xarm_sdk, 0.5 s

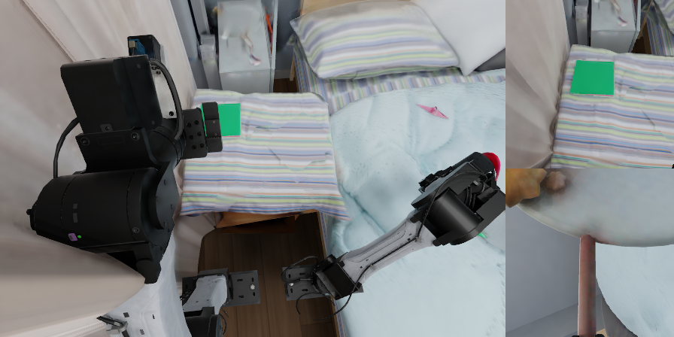R 189 -669 288, -15 -95 -29, 29 24 -93, 11. L 268 139 667, 76 0 -65, 0 -100 0, 95. Camera 28 37 1008, 38 -2 -92, -10 -100 -2
right.set_servo_cartesian([188.6, -669.1, 287.6, -107.3, 13.6, 166.8])
right.set_gripper_position(96)
left.set_servo_cartesian([268.1, 138.6, 667.3, -179.8, -49.7, -0.4])
left.set_gripper_position(850)

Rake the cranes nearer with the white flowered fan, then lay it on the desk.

right.set_servo_cartesian([184.1, -668.0, 286.6, -108.0, 13.1, 165.7])
right.set_gripper_position(0)
left.set_servo_cartesian([268.1, 138.7, 667.1, -179.8, -49.6, -0.4])
